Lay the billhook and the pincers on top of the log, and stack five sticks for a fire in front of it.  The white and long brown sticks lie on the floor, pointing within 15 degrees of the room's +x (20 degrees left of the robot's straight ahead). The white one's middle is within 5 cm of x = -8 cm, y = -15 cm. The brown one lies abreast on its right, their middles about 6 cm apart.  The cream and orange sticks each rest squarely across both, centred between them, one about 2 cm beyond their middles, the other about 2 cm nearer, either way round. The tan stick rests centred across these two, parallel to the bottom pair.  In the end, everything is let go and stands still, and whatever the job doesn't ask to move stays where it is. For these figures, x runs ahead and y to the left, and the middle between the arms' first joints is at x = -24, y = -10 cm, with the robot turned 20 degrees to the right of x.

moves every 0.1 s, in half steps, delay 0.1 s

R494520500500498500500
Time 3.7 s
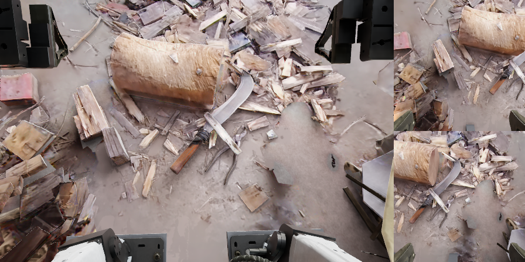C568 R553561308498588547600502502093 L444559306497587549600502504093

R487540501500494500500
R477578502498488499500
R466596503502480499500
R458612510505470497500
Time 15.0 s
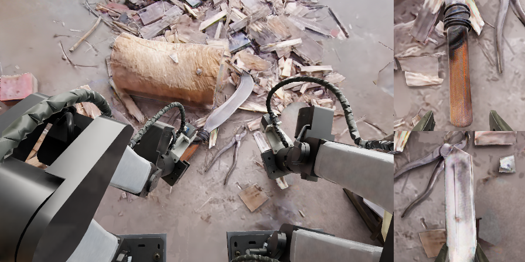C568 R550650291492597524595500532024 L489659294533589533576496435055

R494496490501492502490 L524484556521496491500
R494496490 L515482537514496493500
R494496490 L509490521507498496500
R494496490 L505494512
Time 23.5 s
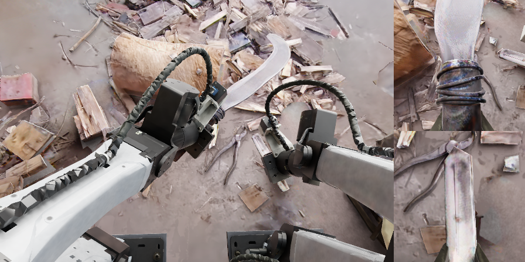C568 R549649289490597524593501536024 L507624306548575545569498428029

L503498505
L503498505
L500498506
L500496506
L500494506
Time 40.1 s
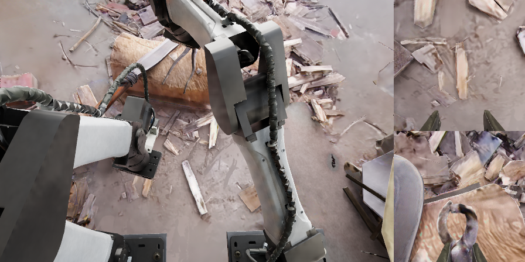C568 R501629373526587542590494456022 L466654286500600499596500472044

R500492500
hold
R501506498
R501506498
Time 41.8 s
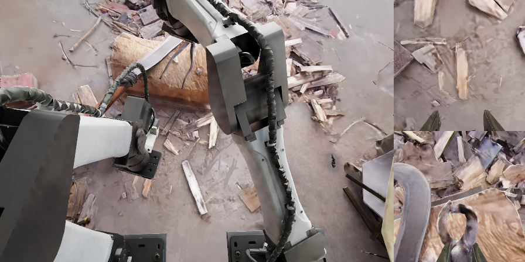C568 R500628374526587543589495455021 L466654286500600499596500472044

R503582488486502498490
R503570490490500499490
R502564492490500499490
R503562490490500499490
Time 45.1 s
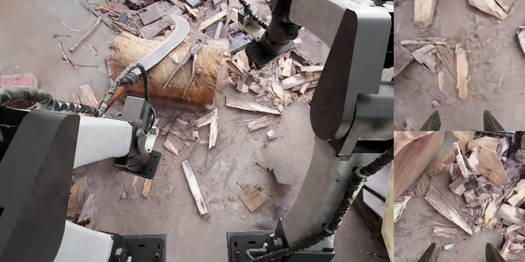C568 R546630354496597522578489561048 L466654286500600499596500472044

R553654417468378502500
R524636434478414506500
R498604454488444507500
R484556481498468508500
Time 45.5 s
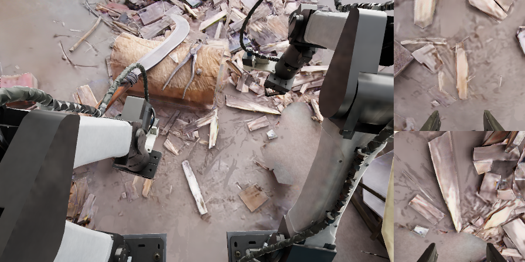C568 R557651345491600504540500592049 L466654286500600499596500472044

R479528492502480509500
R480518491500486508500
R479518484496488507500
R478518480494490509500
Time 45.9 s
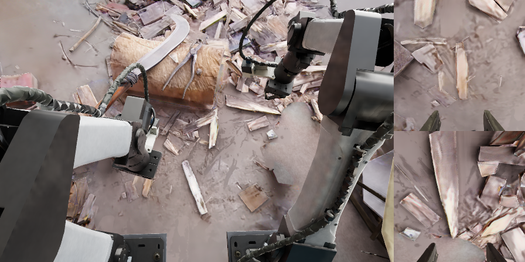C568 R557654346491599506533497594049 L466654286500600499596500472044

R479518478492492508500
R481516478492494506500
R486514482493496504500
R493508486495498503500
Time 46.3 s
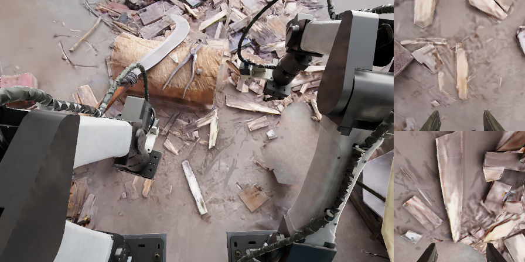C568 R555655344489599504530499595049 L466654286500600499596500472044

R498504493
R502500494
hold
hold
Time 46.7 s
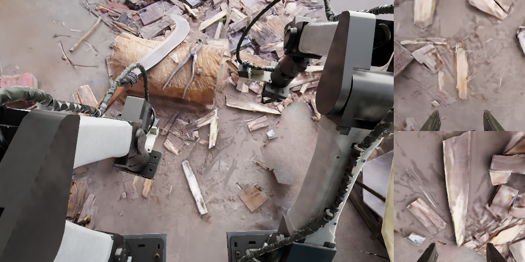C568 R554656343487599503529501596049 L466654286500600499596500472044

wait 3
R500518500
R498538501
R493568502
R490592506
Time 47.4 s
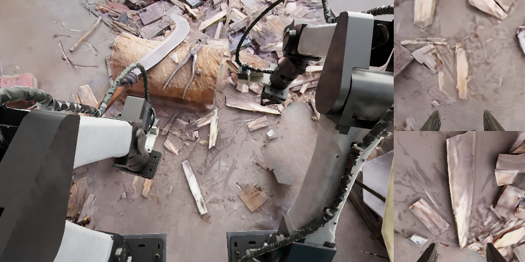C568 R554659342487599501529502596049 L466654286500600499596500472044

R489586510
R489570518506502500500
R491544525509502498500
R494528530511502499500
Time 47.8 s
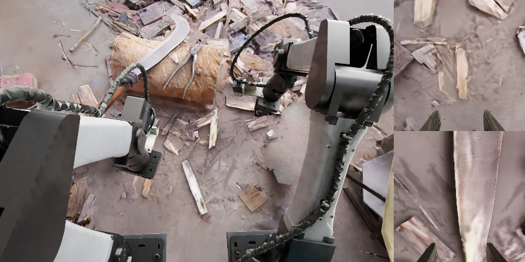C568 R553672339487599498528506596049 L466654286500600499596500472044

R495518528509502498500
R495514526509502498500
R495514526509502498500
R496514524509502498500
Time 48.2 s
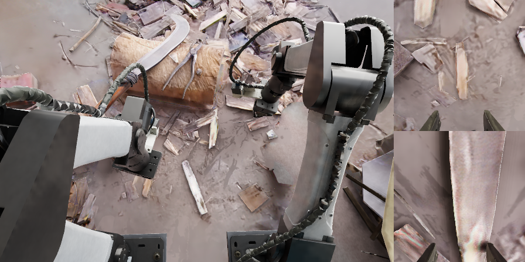C568 R553674340487599499529505596049 L466654286500600499596500472044

R496514524509502498500
R497506520507502498500
R497500520507502498500
R497500520506502500500
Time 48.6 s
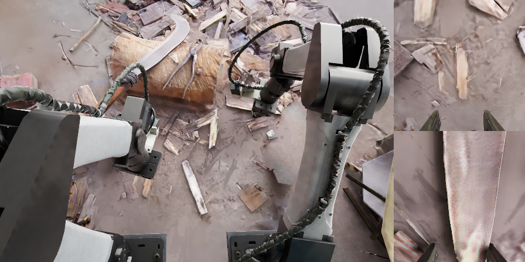C568 R552676341487599500529504596049 L466654286500600499596500472044

R498498516
R501498513
R501498511
R500500506
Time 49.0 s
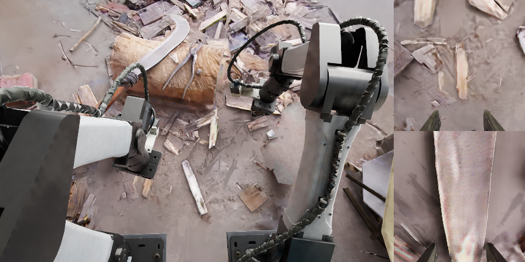C568 R552676342487599502529502596049 L466654286500600499596500472044

R501500504
hold
hold
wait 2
R501500498498498499460
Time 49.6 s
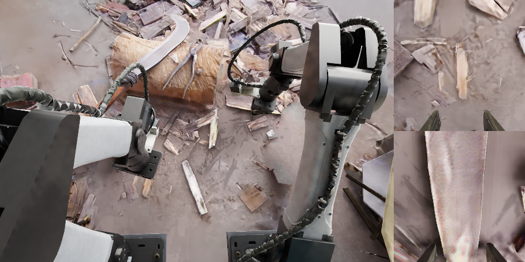C568 R552676343487599503530501596049 L466654286500600499596500472044

R501500498498500499460
R499500498498500499468
R499500496500500500472
R501488496500498500472
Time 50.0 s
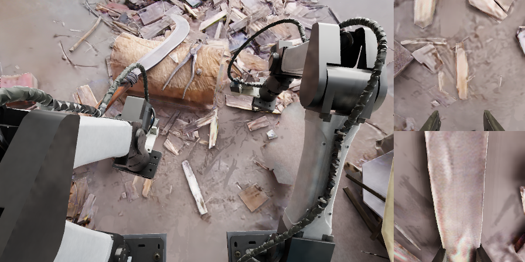C568 R552676343487599503530501596028 L466654286500600499596500472044

R501480496500498500472
R504454493
R508428492
R505398458500502500490
R502374428504506499490
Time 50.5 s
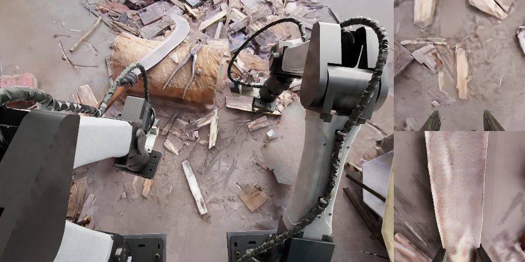C568 R552674341487599500529504595028 L466654286500600499596500472044

R488390387505524497490
R481422367507542498490
R459458365507564498490
R442478377509580496490
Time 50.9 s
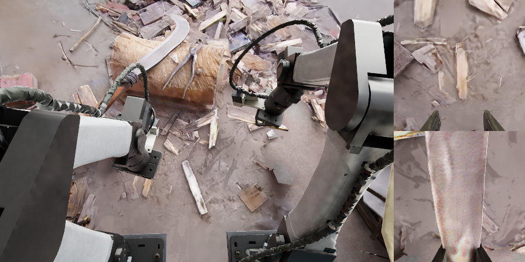C568 R549660320487599499540507592028 L466654286500600499596500472044

R415480405514590493490
R401478422517596490490
R396480433519598491490
R396484433519600492490
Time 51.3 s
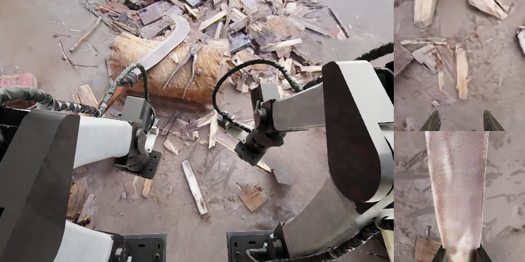C568 R533659296490599500568507573028 L466654286500600499596500472044

R403498435518586496490
R411510439517574498490
R446526471517556498490
R475538502518544501490
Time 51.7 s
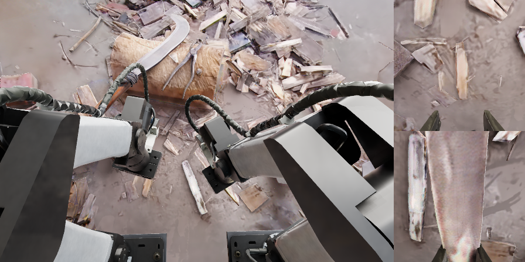C568 R514660278495600503587503549028 L466654286500600499596500472044

R498530522516532500490
R504514526516520500490
R501496529516512502490
R502494525514508502490
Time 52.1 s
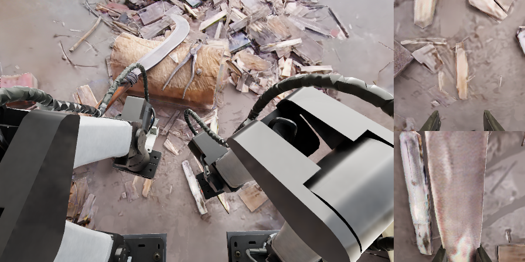C568 R514665278496600505592502538028 L466654286500600499596500472044

R505494520513506499490
R505494514511504499490
R504494509506502500490
R500494508
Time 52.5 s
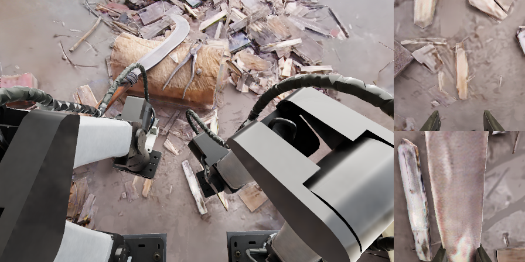C568 R514665280496600509593500536028 L466654286500600499596500472044

R498494508
R499496504
hold
hold
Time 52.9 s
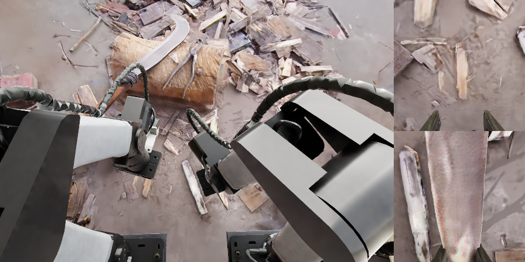C568 R514664281496599511593500536028 L466654286500600499596500472044

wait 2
R502520501 L501522498
R503540505500500500490 L501542496
R503556505 L502576494
R501562502 L503598490
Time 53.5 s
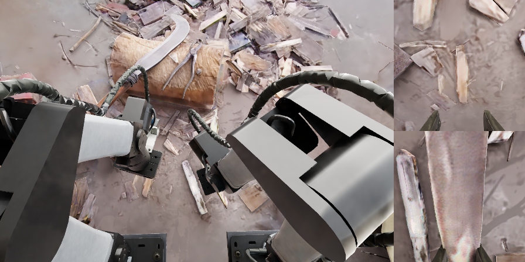C568 R514667281496599511594500535028 L466657287500600499596500472044

R496550507 L503590497
R491538512505498503490 L506574510507498498500
R490526514505498503490 L507550520511498499500
R490522514 L506538518511498499500
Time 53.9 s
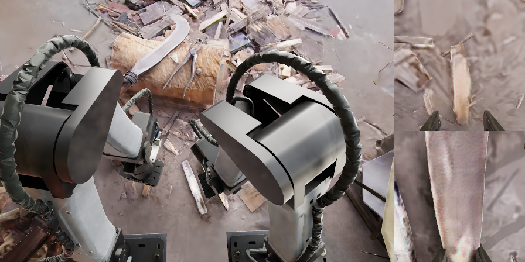C568 R515674280497599510594500535028 L466671284499600495596499472044

R493516511 L505526514509498498500
R497514505 L504520509506498500500
R500510500 L503516503
R501510498 L501512498
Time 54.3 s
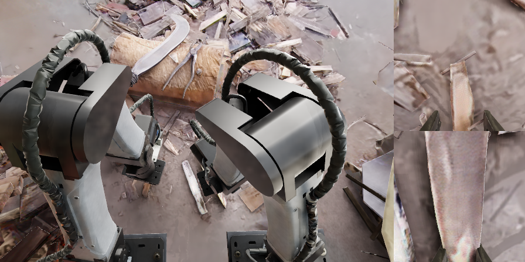C568 R514675282495599512594500535028 L466674286500600499596500472044

R501510496 L501508496
R501510496 L501508496
R501510496 L502506494
R501506498 L502506494
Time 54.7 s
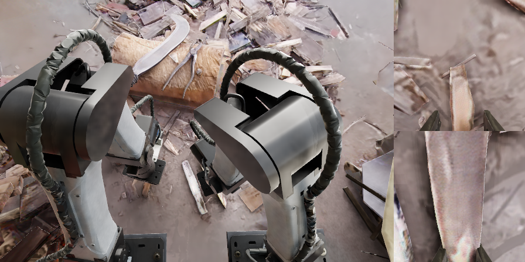C568 R514676282496599512594500535028 L467675286500600499596500473044

L500506494
L499504496
L499502496
hold
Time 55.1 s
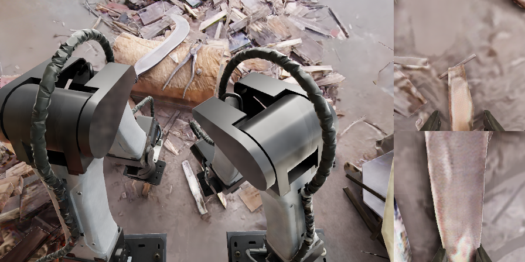C568 R514676282496599511594500535028 L467675286500600499596500473044

hold
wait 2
R501500498500500500522 L499500498498502499460
R501498498500500500522 L499502496498502499460
R501498498500500500520 L499500498500502500478
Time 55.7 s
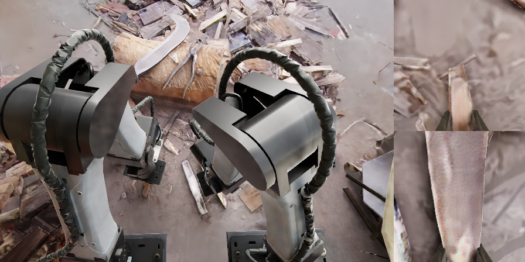C568 R514676282496599512594500535038 L467675286500600499596500473021

L499500498500500500481
R501488498 L499494498500500500481
R501478498 L500486500500500500481
R500452500 L501474502
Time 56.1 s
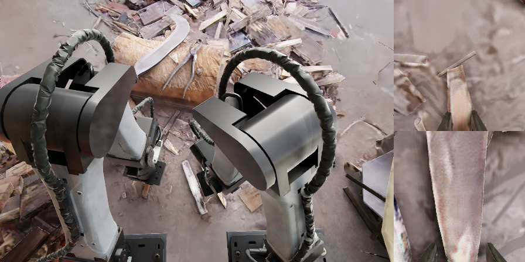C568 R514676282496599512594500535049 L467675285500600498596500473020

R499430502 L501464504
R503394505488520499500 L501448504
R509372504474540497500 L499442502
R519382538453570496500 L517432492498512499490
